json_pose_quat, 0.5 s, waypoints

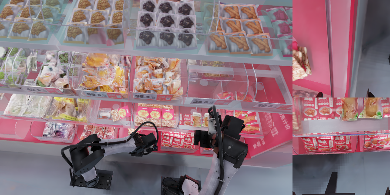R 187 -297 396, 48 -2 -88, -2 -100 1, 92. L 200 23 108, 27 6 -96, -96 -4 -28, 43. Camera -89 -35 1065, 57 3 -82, 9 -100 2
{"right": {"position": [0.187, -0.297, 0.396], "rotation": [0.007, 0.969, -0.007, 0.248], "gripper": 0.092}, "left": {"position": [0.200, 0.023, 0.108], "rotation": [0.119, -0.717, 0.683, -0.077], "gripper": 0.043}}

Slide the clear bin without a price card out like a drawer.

{"left": {"position": [0.212, 0.012, 0.085], "rotation": [0.101, -0.709, 0.693, -0.083], "gripper": 0.042}}
